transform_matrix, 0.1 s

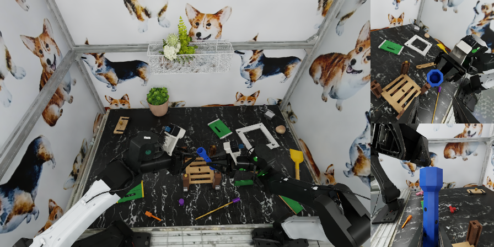R 223 -33 245, 8 100 3, 99 -8 -7, 18. L 207 46 325, 40 -82 -41, -74 -56 39, 44. Camera -130 61 891, 64 -1 -76, -3 -100 -1
right matrix: 0.067 0.994 0.081 0.223 -0.034 -0.079 0.996 -0.033 0.997 -0.069 0.028 0.245; gripper: 0.018
left matrix: 0.543 -0.736 0.405 0.207 -0.145 -0.557 -0.818 0.046 0.827 0.385 -0.409 0.325; gripper: 0.044

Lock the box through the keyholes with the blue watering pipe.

right gripper: 0.000
left matrix: 0.547 -0.733 0.405 0.208 -0.144 -0.559 -0.817 0.044 0.825 0.388 -0.411 0.323
